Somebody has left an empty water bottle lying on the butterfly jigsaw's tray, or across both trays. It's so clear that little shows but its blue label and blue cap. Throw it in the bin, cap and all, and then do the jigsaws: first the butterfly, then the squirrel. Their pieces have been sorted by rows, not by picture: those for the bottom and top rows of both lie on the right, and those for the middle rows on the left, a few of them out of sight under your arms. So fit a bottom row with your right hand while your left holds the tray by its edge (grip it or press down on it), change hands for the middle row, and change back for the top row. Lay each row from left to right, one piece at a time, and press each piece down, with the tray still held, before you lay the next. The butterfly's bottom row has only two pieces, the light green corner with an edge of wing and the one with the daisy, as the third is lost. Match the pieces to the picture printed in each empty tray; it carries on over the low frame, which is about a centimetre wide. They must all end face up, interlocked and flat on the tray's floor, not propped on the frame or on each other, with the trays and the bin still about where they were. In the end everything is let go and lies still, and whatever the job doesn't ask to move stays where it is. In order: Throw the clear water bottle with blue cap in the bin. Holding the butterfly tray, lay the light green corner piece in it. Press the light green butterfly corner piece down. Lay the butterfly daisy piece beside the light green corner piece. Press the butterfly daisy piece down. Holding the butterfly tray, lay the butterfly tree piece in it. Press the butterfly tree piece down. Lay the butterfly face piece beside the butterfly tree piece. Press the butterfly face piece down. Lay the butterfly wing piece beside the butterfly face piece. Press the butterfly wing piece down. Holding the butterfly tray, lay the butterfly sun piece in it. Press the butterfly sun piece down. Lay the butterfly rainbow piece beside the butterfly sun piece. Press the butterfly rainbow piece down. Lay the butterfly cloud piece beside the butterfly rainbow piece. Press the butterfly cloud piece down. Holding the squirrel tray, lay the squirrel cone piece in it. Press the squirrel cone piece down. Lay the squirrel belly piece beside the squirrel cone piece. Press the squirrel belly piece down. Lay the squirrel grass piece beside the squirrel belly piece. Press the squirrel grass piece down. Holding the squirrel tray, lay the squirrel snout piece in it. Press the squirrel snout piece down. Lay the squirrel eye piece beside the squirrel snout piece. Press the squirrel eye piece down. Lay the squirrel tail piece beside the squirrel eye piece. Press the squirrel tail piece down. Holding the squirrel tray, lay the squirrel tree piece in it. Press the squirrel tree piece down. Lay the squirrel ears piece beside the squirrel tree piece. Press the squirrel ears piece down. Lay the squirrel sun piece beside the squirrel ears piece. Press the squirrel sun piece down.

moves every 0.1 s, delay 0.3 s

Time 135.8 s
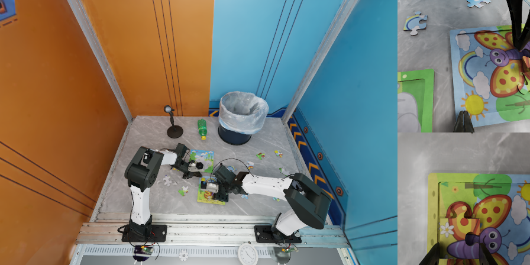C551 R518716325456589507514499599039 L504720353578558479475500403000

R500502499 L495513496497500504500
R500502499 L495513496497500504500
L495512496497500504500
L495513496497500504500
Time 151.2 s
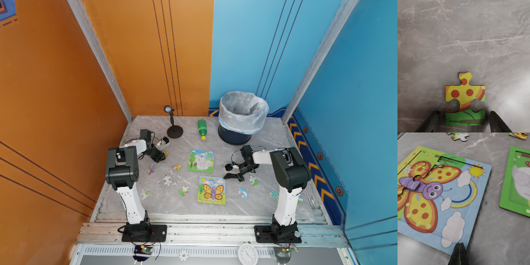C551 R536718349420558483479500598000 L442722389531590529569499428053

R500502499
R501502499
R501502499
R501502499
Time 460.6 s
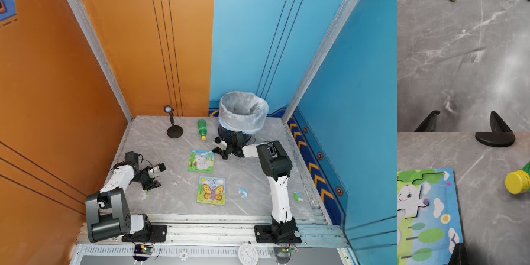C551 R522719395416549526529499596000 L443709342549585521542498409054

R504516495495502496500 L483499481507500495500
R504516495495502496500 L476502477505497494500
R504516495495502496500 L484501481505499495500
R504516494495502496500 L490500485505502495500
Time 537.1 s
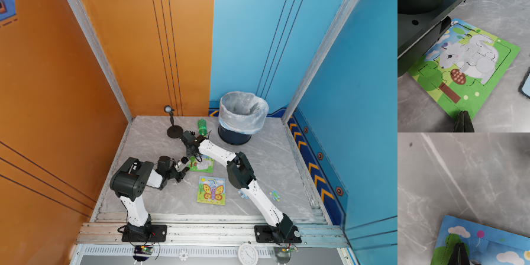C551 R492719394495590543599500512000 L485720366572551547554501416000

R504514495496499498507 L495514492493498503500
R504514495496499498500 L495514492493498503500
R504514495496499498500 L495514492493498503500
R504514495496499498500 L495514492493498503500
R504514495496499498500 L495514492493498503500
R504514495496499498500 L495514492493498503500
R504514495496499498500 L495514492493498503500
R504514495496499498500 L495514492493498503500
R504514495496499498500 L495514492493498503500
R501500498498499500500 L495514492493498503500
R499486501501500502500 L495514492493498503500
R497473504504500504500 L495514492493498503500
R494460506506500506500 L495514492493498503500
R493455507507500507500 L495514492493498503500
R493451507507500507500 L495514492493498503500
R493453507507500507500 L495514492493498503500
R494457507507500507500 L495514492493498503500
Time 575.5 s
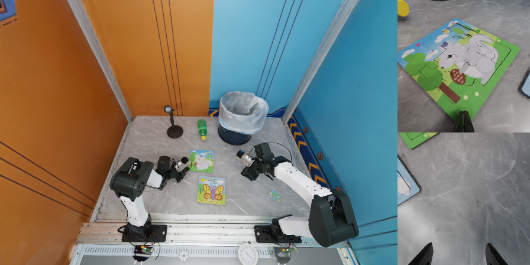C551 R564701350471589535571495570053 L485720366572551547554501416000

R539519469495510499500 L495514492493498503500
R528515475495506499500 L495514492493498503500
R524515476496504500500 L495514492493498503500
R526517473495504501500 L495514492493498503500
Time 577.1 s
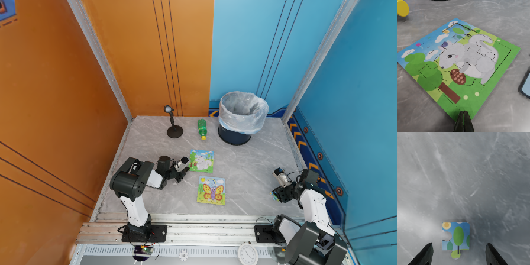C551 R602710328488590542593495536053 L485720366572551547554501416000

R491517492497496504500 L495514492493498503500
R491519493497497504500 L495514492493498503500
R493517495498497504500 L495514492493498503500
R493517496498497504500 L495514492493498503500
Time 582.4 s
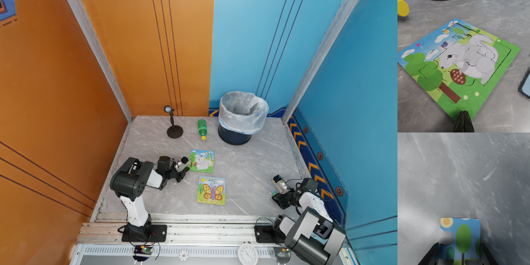C551 R601721325483590541592500539040 L485720366572551547554501416000

R501482499510500491500 L495514492493498503500
R500474500510499492500 L495514492493498503500
R497471500507499497500 L495514492493498503500
R487477506502500502500 L495514492493498503500
R480479513501501503500 L495514492493498503500
R470480522502503503500 L495514492493498503500
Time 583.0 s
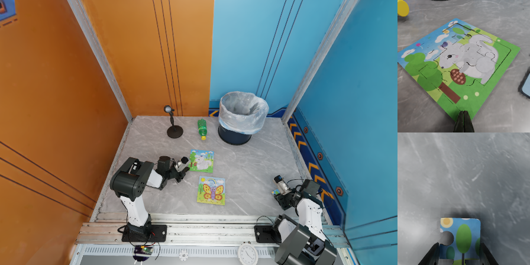C551 R602715324493587548592486538040 L485720366572551547554501416000

R468479527502508504500 L495514492493498503500
R473480527503511504500 L495514492493498503500
R476479531504515504500 L495514492493498503500
R474481534505516504500 L495514492493498503500
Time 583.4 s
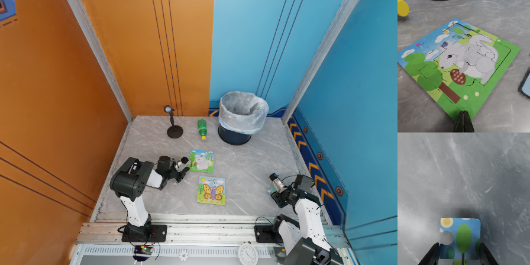C551 R593713326490589544589489543040 L485720366572551547554501416000

R469480538506515504500 L495514492493498503500
R467479541507515505500 L495514492493498503500
R466478544508516505500 L495514492493498503500
R464478544508516506500 L495514492493498503500
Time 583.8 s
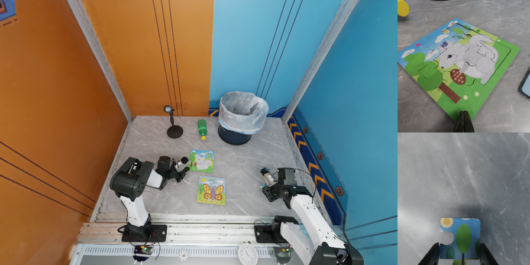C551 R584711332493591540592490538040 L485720366572551547554501416000

R462478543509515506500 L495514492493498503500
R460478543509514507500 L495514492493498503500
R459480541508513507500 L495514492493498503500
R458482540507513507500 L495514492493498503500
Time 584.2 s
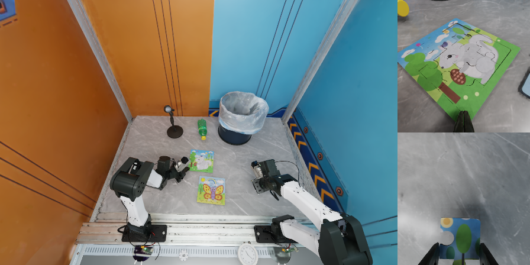C551 R574710341498592539595490530040 L485720366572551547554501416000

R457483539507512508500 L495514492493498503500
R457483538507512508500 L495514492493498503500
R456484537506511508500 L495514492493498503500
R455485537506511508500 L495514492493498503500
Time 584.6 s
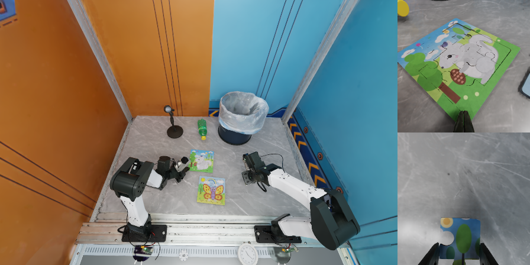C551 R563709351501592540597489521040 L485720366572551547554501416000

R455486535505510507500 L495514492493498503500
R456488533504510507500 L495514492493498503500
R456488531503510506500 L495514492493498503500
R457490529503510506500 L495514492493498503500
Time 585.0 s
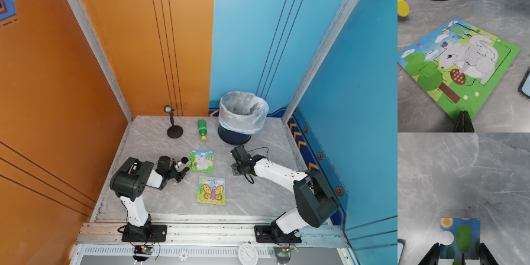C551 R551708361503591542599491512040 L485720366572551547554501416000

R458491528502510506500 L495514492493498503500
R458492527502509506500 L495514492493498503500
R459493526502509505500 L495514492493498503500
R458494525501509505500 L495514492493498503500
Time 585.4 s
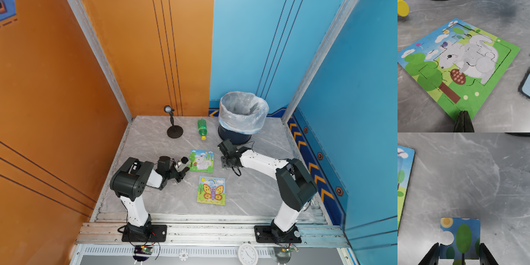C551 R539708371504590543600494504040 L485720366572551547554501416000

R458494525501509505500 L495514492493498503500
R459495525501509505500 L495514492493498503500
R462496522501509504500 L495514492493498503500
R467497517500508504500 L495514492493498503500
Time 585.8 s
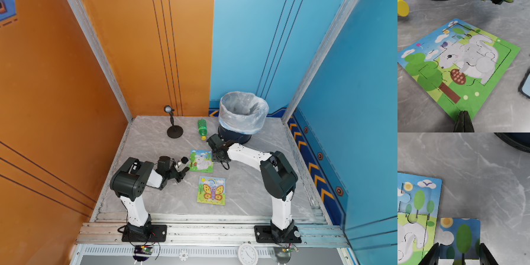C551 R527709380505590543600496497040 L485720366572551547554501416000

R474497511500506503500 L495514492493498503500
R484502504500504503500 L495514492493498503500
R490506500500503502500 L495514492493498503500
R492505499 L495514492493498503500
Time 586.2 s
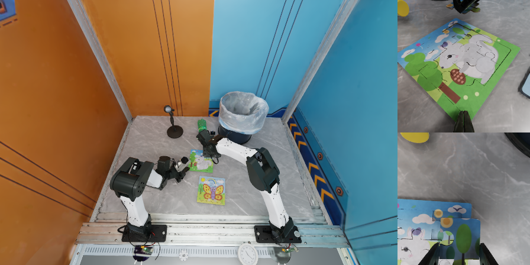C551 R517710388506590543599498490040 L485720366572551547554501416000

R492507499 L495514492493498503500
R491507499502500503500 L495514492493498503500
R491507499502500503500 L495514492493498503500
R490506500502500503500 L495514492493498503500
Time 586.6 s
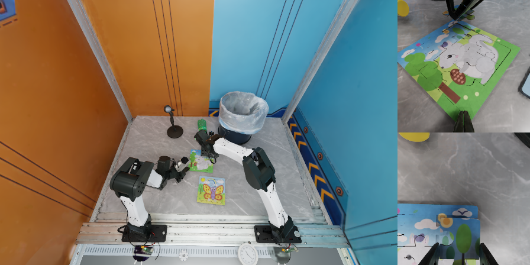C551 R516713388508591541599497488040 L485720366572551547554501416000

R488504502503500503500 L495514492493498503500
R489502502503500503500 L495514492493498503500
R490504501502500503500 L495514492493498503500
R490504500502500503500 L495514492493498503500
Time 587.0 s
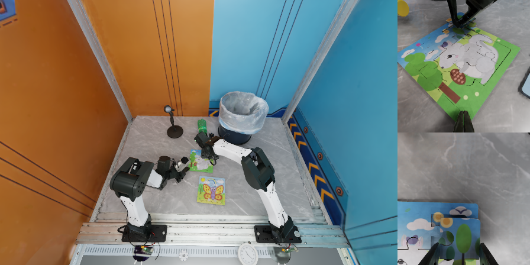C551 R516715387508591541599497488040 L485720366572551547554501416000

R490503501502500503500 L495514492493498503500
R491501500502500503500 L495514492493498503500
R491500501502500503500 L495514492493498503500
R491499501502501503500 L495514492493498503500
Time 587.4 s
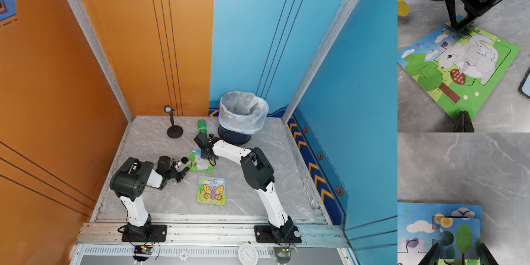C551 R516717387508591542599497488040 L485720366572551547554501416000

R490497501502501503500 L495514492493498503500
R491497501502500503500 L495514492493498503500
R491497501 L495514492493498503500
R494497502 L495514492493498503500
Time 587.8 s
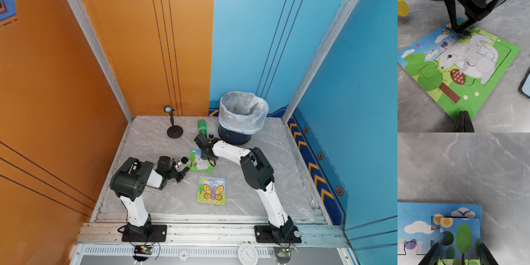C551 R516718387508591542599497487040 L485720366572551547554501416000

R497498502 L495514492493498503500
R498498501 L495514492493498503500
L495514492493498503500
L495514492493498503500
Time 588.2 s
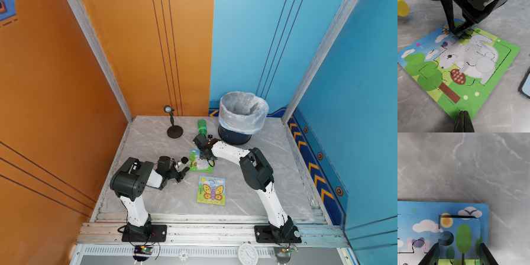C551 R514717387506590543599499488040 L485720366572551547554501416000

L495514492493498503500
L495514492493498503500
L495514492493498503500
L495514492493498503500
L495514492493498503500
L495514492493498503500
R499500500 L495514492493498503500
R498501500 L495514492493498503500
R498502500 L495514492493498503500
R498503500 L495514492493498503500
R498504500 L495514492493498503500
R498505500 L495514492493498503500
R499505499 L495514492493498503500
R499504499 L495514492493498503500
R499504499 L495514492493498503500
R499504499 L495514492493498503500
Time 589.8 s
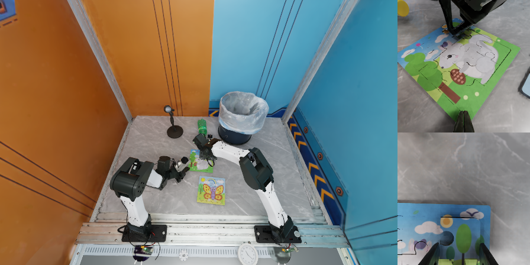C551 R514718387506590543599500488040 L485720366572551547554501416000

R500504499 L495514492493498503500
R500504498 L495514492493498503500
R500504498 L495514492493498503500
R500504498 L495514492493498503500
R500504498 L495514492493498503500
R501504499 L495514492493498503500
R501503499 L495514492493498503500
R501501499 L495514492493498503500
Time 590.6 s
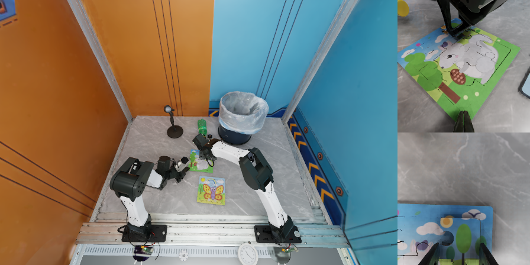C551 R513718388505590544599500488040 L485720366572551547554501416000

L495514492493498503500
L495514492493498503500
L495514492493498503500
L495514492493498503500
L495514492493498503500
L495514492493498503500
L495514492493498503500
L495514492493498503500
L495514492493498503500
R500500500500500500514 L495514492493498503500
R500500500500500500507 L495514492493498503500
L495514492493498503500
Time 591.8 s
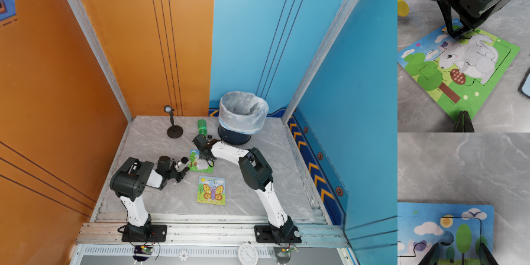C551 R513719387506590543599500488040 L485720366572551547554501416000

L495514492493498503500
L495514492493498503500
L495514492493498503500
L495514492493498503500
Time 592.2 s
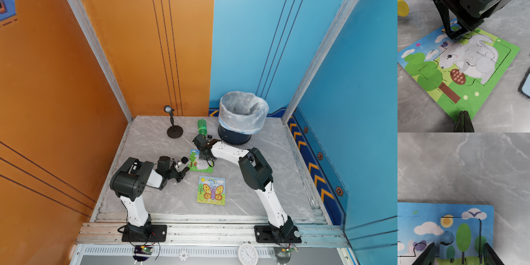C551 R513719387506590543599500488048 L485720366572551547554501416000

R500492500498500500500 L495514492493498503500
R500483500497500500500 L495514492493498503500
R500479502495501500500 L495514492493498503500
R499478504493501501500 L495514492493498503500
R502487503491501501500 L495514492493498503500
R507498501488501499500 L495514492493498503500
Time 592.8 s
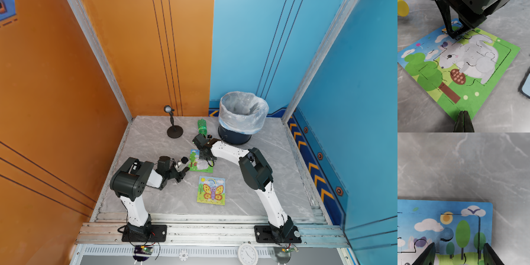C551 R513716387505591542599500488048 L485720366572551547554501416000

R509509498490501498495 L495514492493498503500
R507513497493501498495 L495514492493498503500
R505513496496500499494 L495514492493498503500
R504512498497500499494 L495514492493498503500
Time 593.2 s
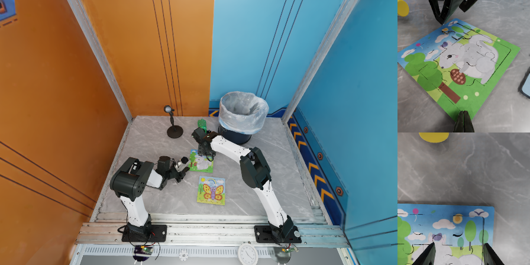C551 R512712390503593535599501487046 L485720366572551547554501416000

R504512499498500499494 L495514492493498503500
R502511501499500500494 L495514492493498503500
R502510502499500500494 L495514492493498503500
R502509502500500500494 L495514492493498503500
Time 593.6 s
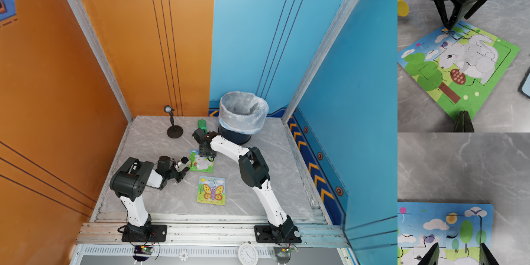C551 R512715388504595532599500487039 L485720366572551547554501416000

R502508503500500500494 L495514492493498503500
R502508502500500500494 L495514492493498503500
R501506503500500500494 L495514492493498503500
R502506503500500500494 L495514492493498503500
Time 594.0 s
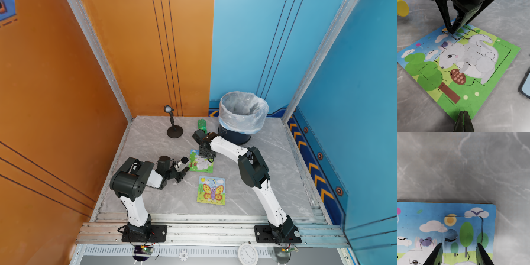C551 R513718388504595532599500487032 L485720366572551547554501416000

R502506503500500500494 L495514492493498503500
R502506502500500499494 L495514492493498503500
R503507501499500499494 L495514492493498503500
R503507501498500499494 L495514492493498503500
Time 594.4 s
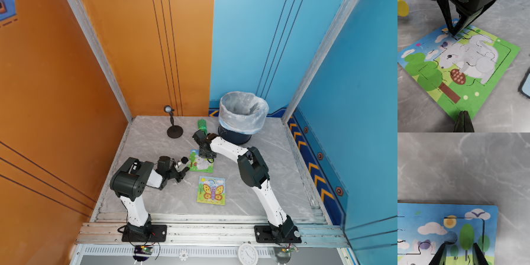C551 R512718388504595532599500487024 L485720366572551547554501416000

R504510501498500498494 L495514492493498503500
R504511502497500498494 L495514492493498503500
R504511502497500498494 L495514492493498503500
R504513501497500498495 L495514492493498503500
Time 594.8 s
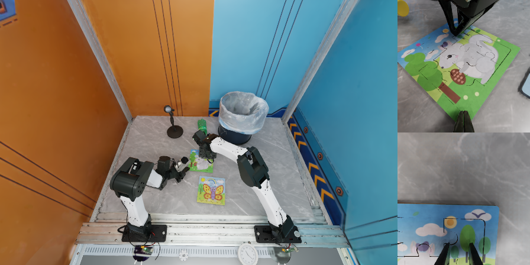C551 R512719388504595532599500487017 L485720366572551547554501416000

R506515499496500497495 L495514492493498503500
R506515499496500497495 L495514492493498503500
R506514499496500497495 L495514492493498503500
R507514498496500497495 L495514492493498503500
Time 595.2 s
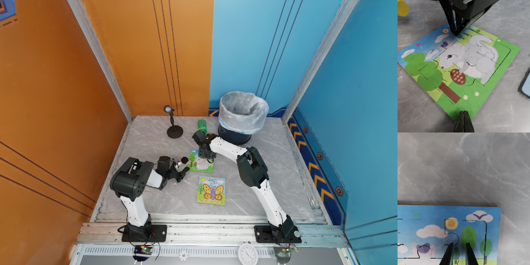C551 R512719388504595532599500487010 L485720366572551547554501416000

R507514497496500497500 L495514492493498503500
R507514497496500497500 L495514492493498503500
R508514497496500497500 L495514492493498503500
R507514498496500497500 L495514492493498503500
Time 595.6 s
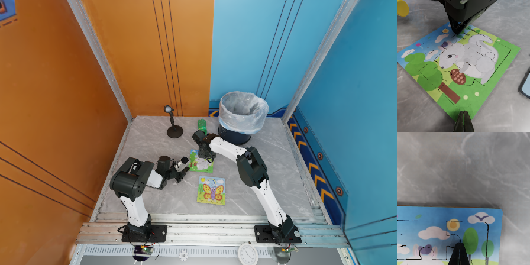C551 R512719389504595532599500487000 L485720366572551547554501416000

R506513498497500498500 L495514492493498503500
R506513498497500498500 L495514492493498503500
R507514498497500498500 L495514492493498503500
R507514497497500497500 L495514492493498503500
R507514497497500497500 L495514492493498503500
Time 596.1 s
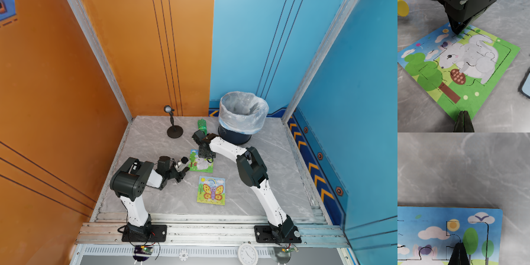C551 R512719389504595532599500487000 L485720366572551547554501416000

R507513497497500497500 L495514492493498503500
R507513497497500497500 L495514492493498503500
R507514497497500497500 L495514492493498503500
R507513497497500498500 L495514492493498503500
R507513497497500498500 L497499495499499501500
R507513497497500497500 L500484499504500499500
R507513497497500497500 L500483499505500499500
R507513497497500497500 L500476502505500499500
R507513497497500497500 L502467507506500499500
R507513497497500498500 L505460509507499501500
R507513498497500498500 L507458510508499503500
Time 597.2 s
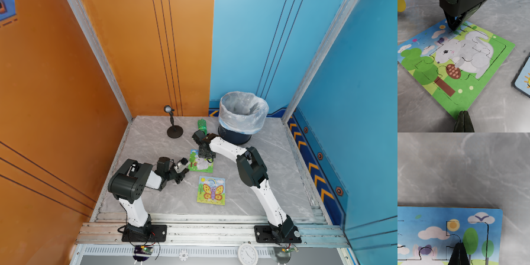C551 R512719389504595532599500487000 L484721362572554544554498416000

R503499500500500500500 L511457509506499507500
R500485503502500502500 L512456508505498510500
R497472506505500504500 L513455505502496513540
R493459509508500506500 L513457500500495515540
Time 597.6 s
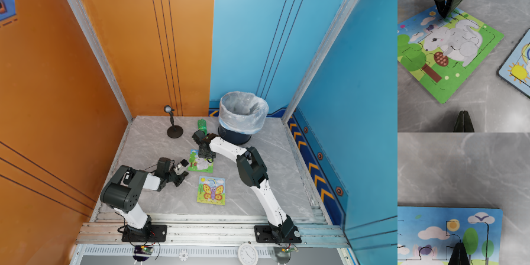C551 R512719389504595532599500487000 L484719357568563539554494416000

R493454510508500507500 L512460495497493516540
R492449510509500507500 L511462492495491516540
R493444504509500507500 L511463487494488515540
R493440498510500506500 L513463483495487514526
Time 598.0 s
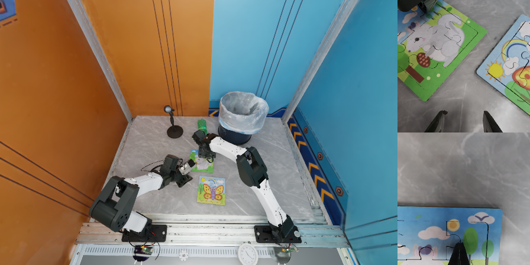C551 R512719389504595532599500487000 L489713350555578531552497415048

R493443498510500506500 L511465492499488508510
R494446490509500504540 L512466492503487502500
R495451482508500502540 L515467489506486498500
R495453475508500501540 L522465484507486495500
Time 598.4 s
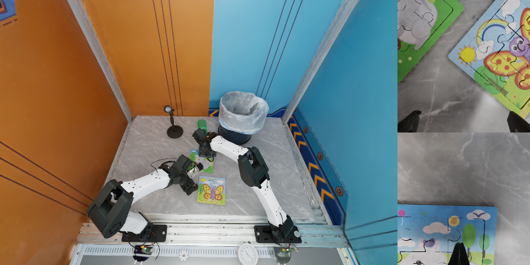C551 R512713388502594533599502487000 L491710338534592519555497416092

R495455482508500502540 L524465495509488492500
R496457481510501502540 L522470502509487489500
R499461481510502502528 L522472507510487488500
R500465478510502501513 L524473505511489487500
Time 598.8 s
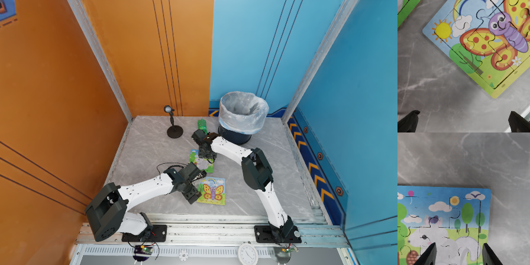C551 R511709381504594533599500489065 L492709326524596516559499419092

R495464483511502503505 L525474503510491487500
R494463491511502504500 L522476508510492487500
R495466495511502504500 L520476513509493487500
R496468497510502504500 L520476516509494486500
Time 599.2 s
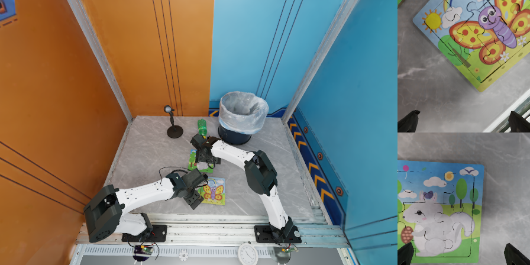C551 R512708373507594533599496489092 L493708323522596519564500424092

R496470496510501504500 L520475516509495486500
R494470496510501505500 L521475517509496486500
R494469497510501505500 L521475517510496486500
R493469498510501505500 L521477516509497487500
